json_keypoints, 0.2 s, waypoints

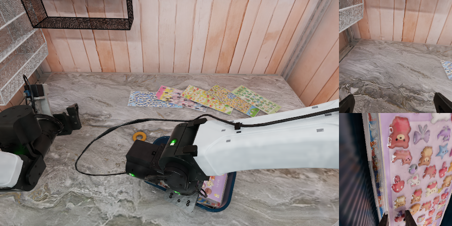R 176 -48 56, 33 -19 -92, 83 -40 38, 18. L 384 320 126, 98 8 -19, 9 -99 6, 91. Camera -48 25 534, 71 -5 -70, -3 -100 4
{"right": {"points": [136.4, -24.6, 167.3, 160.4, -39.9, 49.2, 191.9, -55.2, 63.7]}, "left": {"points": [266.9, 310.4, 148.4, 389.3, 264.3, 128.8, 379.4, 374.9, 122.5]}}

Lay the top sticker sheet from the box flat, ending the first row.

{"right": {"points": [117.2, -15.8, 156.5, 157.9, -40.5, 45.1, 182.6, -52.7, 61.5]}, "left": {"points": [266.9, 310.4, 148.5, 389.3, 264.2, 128.9, 379.5, 374.8, 122.6]}}
